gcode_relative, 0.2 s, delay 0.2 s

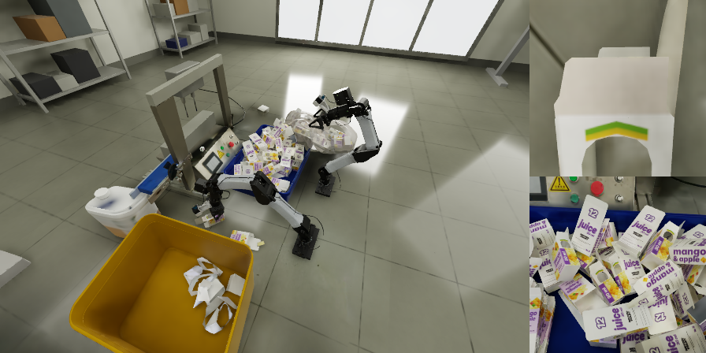R 143 -224 440, 85 -2 -53, 2 -100 7, 95. L 487 310 66, 11 16 -98, 82 -58 0, 62. Camera -44 810 1017, 30 -65 -70, -91 -42 0

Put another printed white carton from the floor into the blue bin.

T2 G91 G1 X0.0 Y-0.1 Z-0.6 A-0.3 B0.1 C-0.5 S56.7
